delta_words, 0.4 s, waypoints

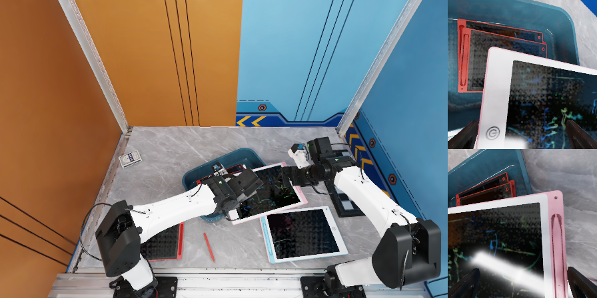R 238 715 452, -41 84 35, 91 34 24, 95. L 41 713 397, 12 81 57, 85 -38 36, 95. Camera 875, 0 77 64, 100 0 0

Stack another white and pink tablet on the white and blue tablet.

R right 34 down 11 near 48 tipnear 3 cw 2 tipleft 2 close 1 L right 52 down 4 near 24 cw 3 tipright 2 close 1
